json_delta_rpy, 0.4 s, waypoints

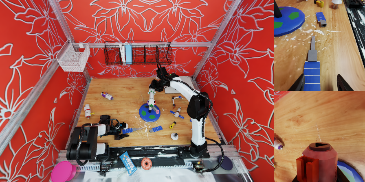R 466 -57 156, 36 41 -84, -13 -87 -48, 48. L 146 155 30, 9 -87 -49, -99 -11 2, 54. Camera -148 96 863, 64 -2 -77, -3 -100 1

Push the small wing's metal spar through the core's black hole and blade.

{"right": {"position": {"x": -4.7, "y": 6.6, "z": 3.8}, "rotation": {"roll": 2.5, "pitch": 1.0, "yaw": 0.6}, "grip": 0.05}, "left": {"position": {"x": 15.4, "y": -13.6, "z": -8.1}, "rotation": {"roll": 0.7, "pitch": -1.9, "yaw": 1.6}, "grip": 0.57}}
